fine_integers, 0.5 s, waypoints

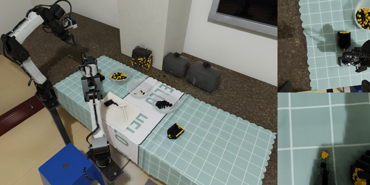R 279 242 20, -2 50 -86, 100 5 0, 8. L 274 356 310, 46 -1 -89, 2 -100 2, 94. Camera -197 -759 921, 51 52 -69, 71 -70 0
27851,24236,1960,-18670,-19721,-5078,832,27437,35595,30997,30365,314,7339,9400

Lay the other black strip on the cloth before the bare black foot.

28006,24342,4036,-18575,-19562,-5546,1834,27434,35591,31006,30363,304,7342,9400
